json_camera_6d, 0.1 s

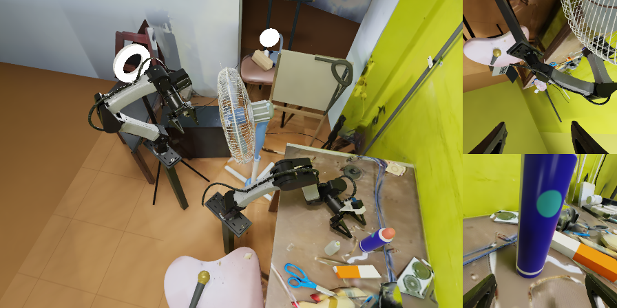R 494 296 1068, 57 75 -34, -80 39 -46, 93. L -170 -110 1092, 50 85 17, 86 -46 -23, 69. Camera 1127, 0 -53 -85
{"right": {"position": [0.494, 0.296, 1.068], "rotation": [0.209, -0.530, -0.822, -0.798, 0.394, -0.456], "gripper": 0.093}, "left": {"position": [-0.170, -0.110, 1.092], "rotation": [0.120, -0.260, 0.958, 0.859, -0.456, -0.231], "gripper": 0.069}}

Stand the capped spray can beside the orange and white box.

{"right": {"position": [0.499, 0.291, 1.062], "rotation": [0.157, -0.522, -0.838, -0.800, 0.431, -0.418], "gripper": 0.093}, "left": {"position": [-0.170, -0.110, 1.092], "rotation": [0.122, -0.261, 0.957, 0.859, -0.456, -0.234], "gripper": 0.070}}
